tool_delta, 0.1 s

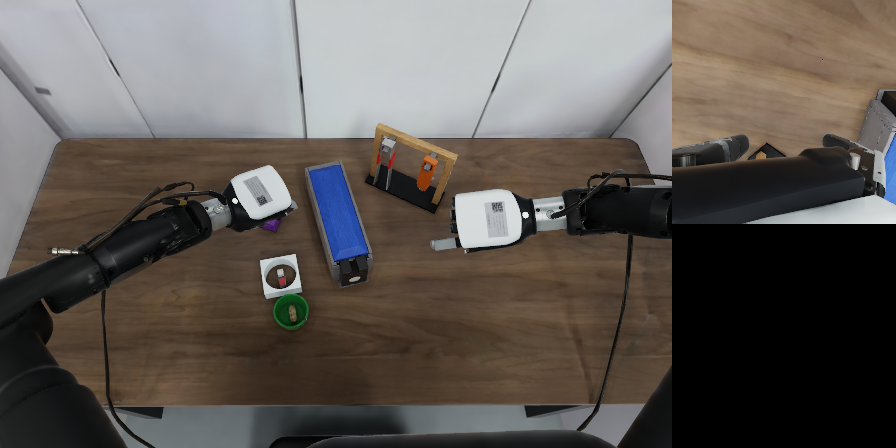R 217 686 340, -4 98 17, -97 0 -26, 66, tips -50 115 172, -46 198 168, -39 123 101, -55 122 97, -76 121 92. L -125 736 407, -7 98 17, 92 0 39, 21, tips 28 137 174, 26 174 173, 27 120 107, 46 120 106, 66 124 106. Camera 828, 0 88 47, 100 0 0

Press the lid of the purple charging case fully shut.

R500500500500500500507t500501500i500499500l500500500 L476484490501499503510m500500500
